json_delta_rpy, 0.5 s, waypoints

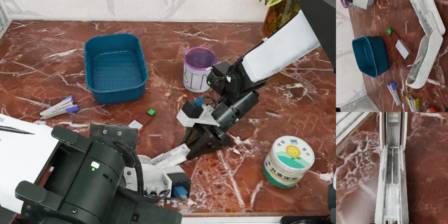R 190 -37 19, -45 72 -53, 88 46 -13, 29. L 85 90 164, 80 -9 -59, -59 9 -81, 93. Camera -164 24 571, 65 -2 -76, -1 -100 2

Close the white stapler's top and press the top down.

{"right": {"position": {"x": -4.7, "y": -2.8, "z": 47.2}, "rotation": {"roll": -0.6, "pitch": 16.4, "yaw": -9.7}, "grip": 0.00}, "left": {"position": {"x": 20.3, "y": -9.9, "z": -8.1}, "rotation": {"roll": -2.6, "pitch": 0.2, "yaw": -1.1}}}
